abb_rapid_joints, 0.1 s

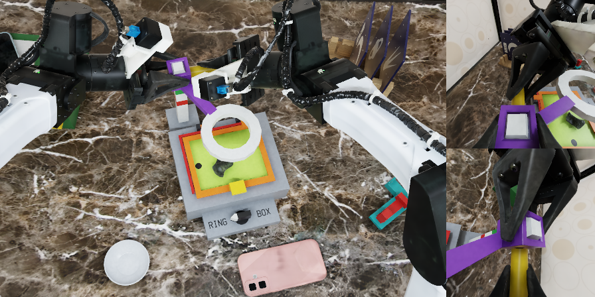R joints 25 111 83 -9 -39 -79, 431 12 184, 30 83 -47, 68 15 71, 17. L joints -13 106 72 -1 56 32, 420 58 193, 24 -91 -32, -97 -25 -3, 34. Camera -3 7 850, 40 -3 -92, 0 -100 4
T_ROB_R: MoveAbsJ [25.5,111.4,83.5,-8.9,-38.8,-79.2], vmax, fine, tool0;
T_ROB_R: g_MoveTo 16.8;
T_ROB_L: MoveAbsJ [-13.4,106.4,72.0,-1.3,55.8,32.5], vmax, fine, tool0;
T_ROB_L: g_MoveTo 34.0;

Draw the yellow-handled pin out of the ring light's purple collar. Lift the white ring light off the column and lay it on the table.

T_ROB_R: MoveAbsJ [21.3,110.4,82.6,-11.2,-41.9,-82.1], vmax, fine, tool0;
T_ROB_R: g_MoveTo 13.4;
T_ROB_L: MoveAbsJ [-13.0,106.6,70.5,3.1,57.5,30.7], vmax, fine, tool0;
T_ROB_L: g_MoveTo 31.1;
